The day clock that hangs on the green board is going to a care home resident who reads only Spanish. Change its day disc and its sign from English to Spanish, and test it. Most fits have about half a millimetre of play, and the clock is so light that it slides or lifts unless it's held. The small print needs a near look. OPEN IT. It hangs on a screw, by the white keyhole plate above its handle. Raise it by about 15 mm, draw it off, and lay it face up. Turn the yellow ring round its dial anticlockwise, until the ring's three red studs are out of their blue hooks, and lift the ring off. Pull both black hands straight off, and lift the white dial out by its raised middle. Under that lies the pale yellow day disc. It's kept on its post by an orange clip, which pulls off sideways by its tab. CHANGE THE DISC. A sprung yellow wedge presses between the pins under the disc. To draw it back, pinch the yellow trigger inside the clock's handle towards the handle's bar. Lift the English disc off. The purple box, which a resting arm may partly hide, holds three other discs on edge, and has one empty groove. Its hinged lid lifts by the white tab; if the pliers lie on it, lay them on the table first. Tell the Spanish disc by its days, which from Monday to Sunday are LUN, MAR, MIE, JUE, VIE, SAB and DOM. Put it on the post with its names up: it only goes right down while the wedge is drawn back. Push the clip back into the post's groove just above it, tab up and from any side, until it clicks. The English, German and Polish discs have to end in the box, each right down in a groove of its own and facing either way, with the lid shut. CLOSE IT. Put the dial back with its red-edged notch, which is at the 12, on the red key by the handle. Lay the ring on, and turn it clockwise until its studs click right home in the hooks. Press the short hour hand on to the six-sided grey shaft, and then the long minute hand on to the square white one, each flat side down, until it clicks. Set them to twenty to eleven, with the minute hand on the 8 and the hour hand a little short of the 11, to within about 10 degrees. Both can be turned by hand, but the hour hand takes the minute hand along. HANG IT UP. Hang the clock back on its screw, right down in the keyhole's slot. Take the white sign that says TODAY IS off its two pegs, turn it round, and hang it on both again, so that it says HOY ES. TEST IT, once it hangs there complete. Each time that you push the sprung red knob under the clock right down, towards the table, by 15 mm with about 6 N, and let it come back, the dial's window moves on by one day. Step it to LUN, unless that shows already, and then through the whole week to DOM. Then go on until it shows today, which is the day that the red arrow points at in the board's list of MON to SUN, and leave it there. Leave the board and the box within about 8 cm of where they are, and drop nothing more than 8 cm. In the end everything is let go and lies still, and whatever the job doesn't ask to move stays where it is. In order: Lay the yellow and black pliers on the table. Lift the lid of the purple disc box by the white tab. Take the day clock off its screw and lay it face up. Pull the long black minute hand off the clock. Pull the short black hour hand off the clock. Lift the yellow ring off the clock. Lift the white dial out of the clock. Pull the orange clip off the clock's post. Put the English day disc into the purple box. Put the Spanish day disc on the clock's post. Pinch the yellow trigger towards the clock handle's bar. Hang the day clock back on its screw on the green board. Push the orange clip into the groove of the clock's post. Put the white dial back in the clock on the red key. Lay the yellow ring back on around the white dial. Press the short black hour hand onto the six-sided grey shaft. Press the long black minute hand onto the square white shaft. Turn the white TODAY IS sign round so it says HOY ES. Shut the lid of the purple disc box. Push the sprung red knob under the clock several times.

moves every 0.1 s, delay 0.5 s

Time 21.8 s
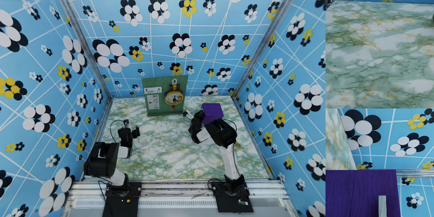C550 R567699407549499587502400497014 L435704378487535593599501514094

R515475497501499528500
R516477497500499528500
R518476497500499529500
R521475496501499529500
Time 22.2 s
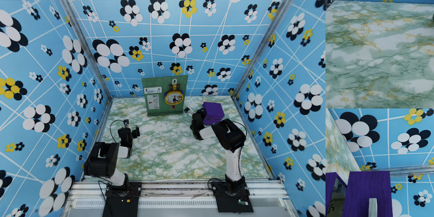C550 R569691408548506587518402496014 L435704378487535593599501514094

R522475496501500529500
R522477495501499529500
R521479495501499529500
R523481494501499529500
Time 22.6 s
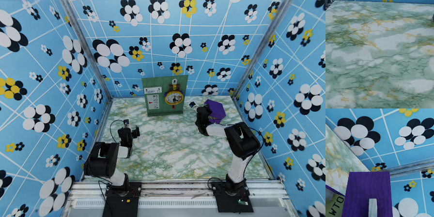C550 R574682408544517588542410496014 L435704378487535593599501514094

R524482494501499529500
R524484494501499529500
R524486493501499529500
R523489493500498529500
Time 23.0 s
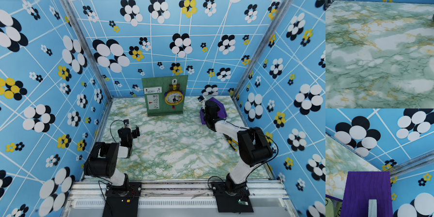C550 R582674408539527588565424495014 L435704378487535593599501514094

R523491493500497529500
R523493493500497529500
R521495493500497529500
R519497492500497529500
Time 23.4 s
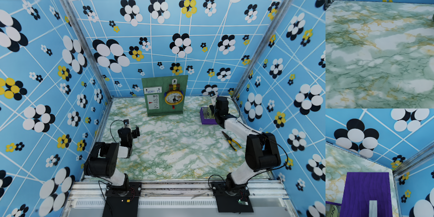C550 R592669408531534589583444493014 L435704378487535593599501514094

R517498493500496529500
R517500494501496529500
R517501495502496529500
R507501498501496522500
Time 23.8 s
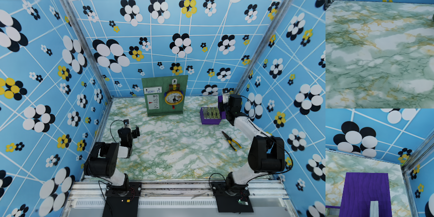C550 R604666408522540589594468491014 L435704378487535593599501514094

R504503499501495521500
R503501500501495519500
R505501500502496519500
R504499500501497514500
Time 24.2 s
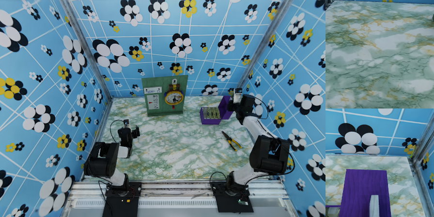C550 R615666406512543589599493490014 L435704378487535593599501514094

R501498501502497512500
R499496502502497510500
R502496501502498510500
R504497501502498510500
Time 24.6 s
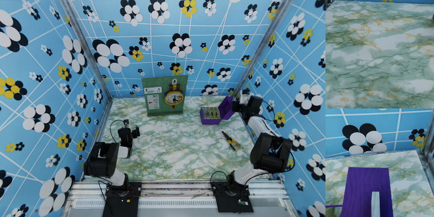C550 R621668405502544590599513491014 L435704378487535593599501514094

R503497501502498510500
R503497502502498509500
R501495502503498508500
R499494502503498505500
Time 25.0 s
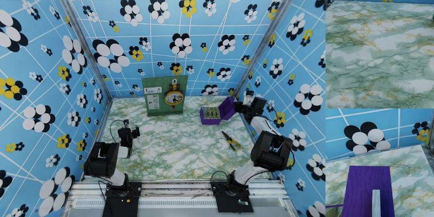C550 R624670405497544590597524492014 L435704378487535593599501514094

R497493502503498503500
R496493502502498502515
R497494501502499502515
R497494501501499501508
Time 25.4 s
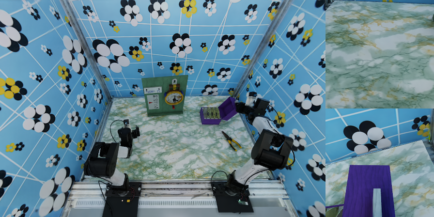C550 R627671404494544590595531491014 L435704378487535593599501514094

R498495501
R499495501
R499496500
R499498500
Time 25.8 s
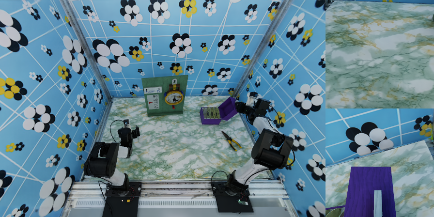C550 R627671405492543590594534492020 L435704378487535593599501514094

hold
hold
hold
R500494486
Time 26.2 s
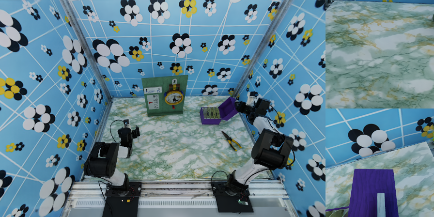C550 R627670405491542590593535493028 L435704378487535593599501514094

R501487472500499499500
R501483463
R491481462503497494500
R478485467505494490500
R467492475507492485500
R462492482509490482500
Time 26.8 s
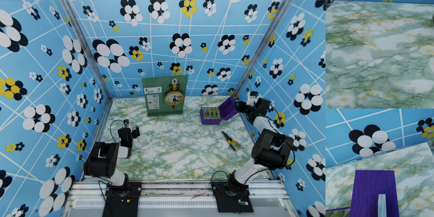C550 R627669404490542590593536493028 L435704378487535593599501514094

R460488489512490479500
R463483491514491477500
R466482491515493476500
R468481491515493475500
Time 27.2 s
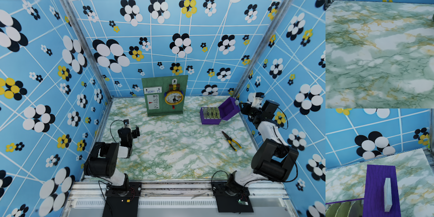C550 R627661395492537592595532495028 L435704378487535593599501514094

R469483492515494475500
R469484493515494475500
R469488495515495476500
R469488497516495476500
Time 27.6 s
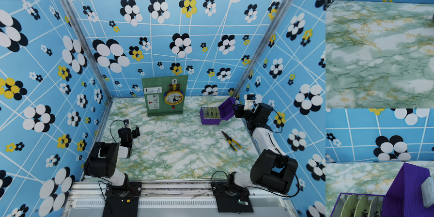C550 R611657389485530594598515511028 L435704378487535593599501514094

R469490498516495476500
R470489499516496476500
R470489500517496476500
R470489502517496477500
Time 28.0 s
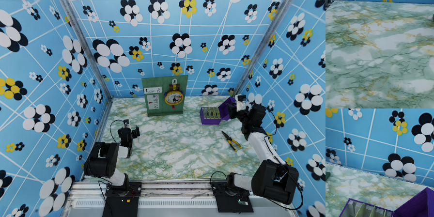C550 R599652387480521596597494522028 L435704378487535593599501514094

R470492504517496477506
R470494506516496477506
R469500509516496477506
R469501511515496477500
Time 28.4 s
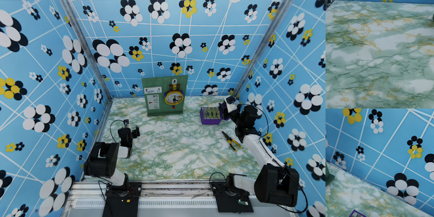C550 R585649386472512595591470530028 L435704378487535593599501514094

R469499513516496477500
R469495514517496477500
R468489515519496478506
R467487515520496478506
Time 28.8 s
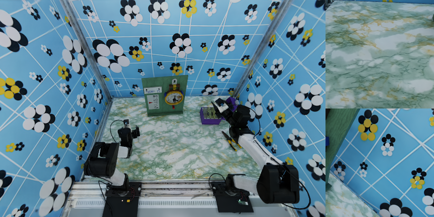C550 R571646386463503593577445533034 L435704378487535593599501514094

R467488515520496478506
R467490515520496478500
R467490516519495478500
R465491516519495478500
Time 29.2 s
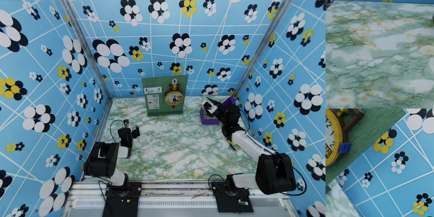C550 R558649389454502589559426533038 L435704378487535593599501514094

R463492518518494479500
R464495518516495480500
R473498515513496484500
R478501513510497487500
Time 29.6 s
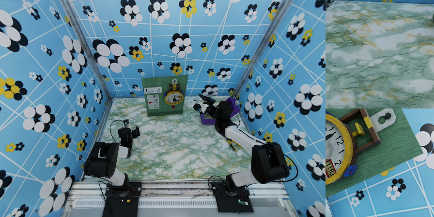C550 R548649393446499584542413526045 L435704378487535593599501514094

R482504513507498489500
R483505513505499491500
R485506511503499492500
R488507509502499494500
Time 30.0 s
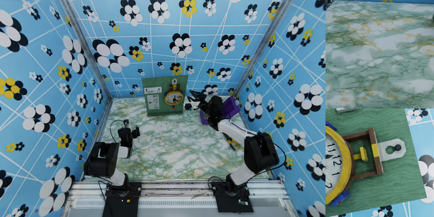C550 R536647399439497579522403513045 L435704378487535593599501514094

R490507508502499495500
R490507507501500495500
R490507507501500495500
R490506507501500495500
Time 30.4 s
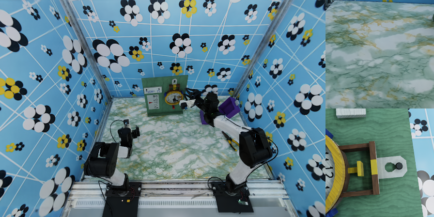C550 R530646403436496577512401504045 L435704378487535593599501514094

R492507507501500496500
R494508505500500497500
R496509503
R497508502
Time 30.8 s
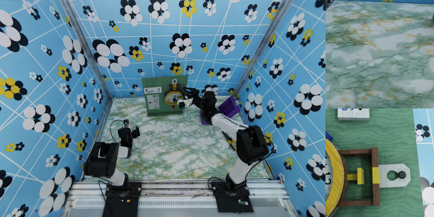C550 R527647405434496575507400501045 L435704378487535593599501514094

R497506501
R498506501
R498506502
R498506502
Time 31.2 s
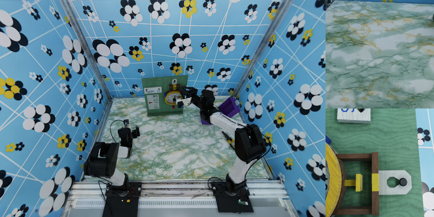C550 R525647407433497574504400500045 L435704378487535593599501514094

R499505502
hold
hold
hold
hold
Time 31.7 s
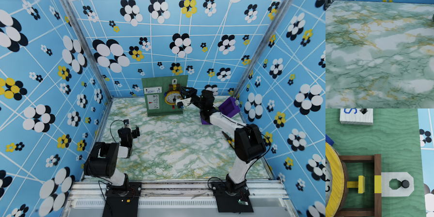C550 R524647407433497574504400500045 L435704378487535593599501514094

R499499502
R497499505
R496499505
R496501506
R496502506499502500500
R497501506
R496501506
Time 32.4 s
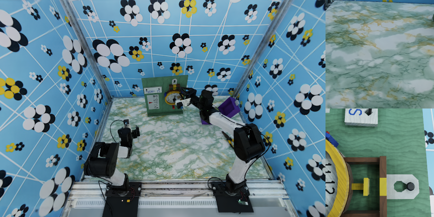C550 R523648407433498574503400500045 L435704378487535593599501514094

R496501507
R497501507
R497502507
R496502507
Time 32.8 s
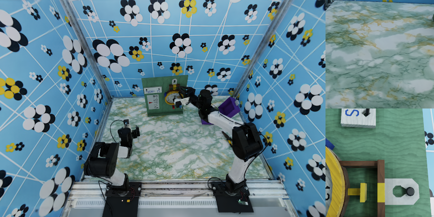C550 R522648409433498574503400500045 L435704378487535593599501514094

R496502506
R498504504
R500507502
R501509502
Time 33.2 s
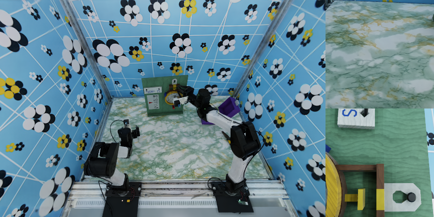C550 R520648410433498574503400500045 L435704378487535593599501514094

R500511502
R499509503
R497506505
R497503504
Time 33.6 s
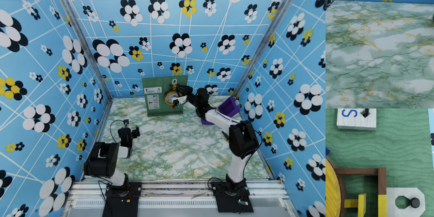C550 R519648412433498574503400500045 L435704378487535593599501514094

R496500506
R495499506
R496499506
R497499505
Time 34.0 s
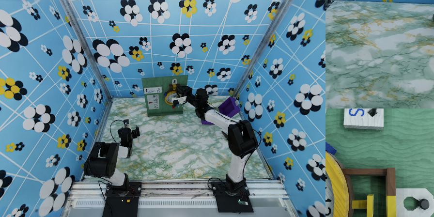C550 R518650413433499575502400501045 L435704378487535593599501514094

R497498506
R498499505
R498500504
R500502502
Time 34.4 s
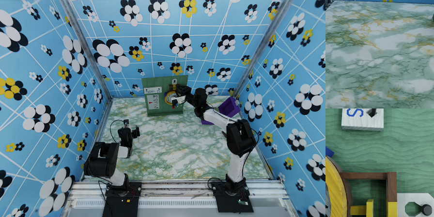C550 R517650414433498575503400500045 L435704378487535593599501514094

R500503502
R501503501
R501502502
R500502501
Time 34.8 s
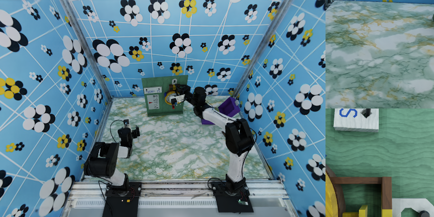C550 R516649416433498575503400500045 L435704378487535593599501514094

hold
hold
hold
hold
R500498500500501500478
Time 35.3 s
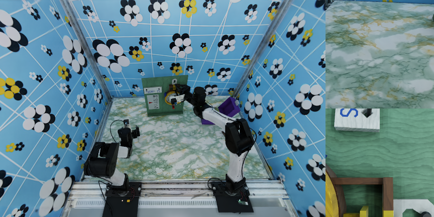C550 R516649416434498575503400500045 L435704378487535593599501514094

R500496500500501500478
R501479498504500502489
R502465496507500503500
R502459495509500504500
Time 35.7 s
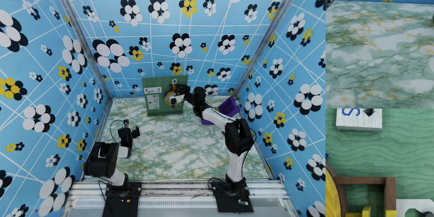C550 R516650416434499575503400500045 L435704378487535593599501514094

R503453494510500504500
R503458493509500504500
R503461493508500503500
R503466493507500503500
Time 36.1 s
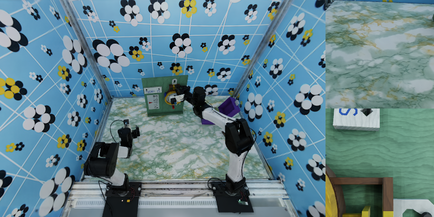C550 R515649416434499575503400501024 L435704378487535593599501514094

R503471493506500502500
R503471492506500503500
R502474492505500502500
R502476492505500502500
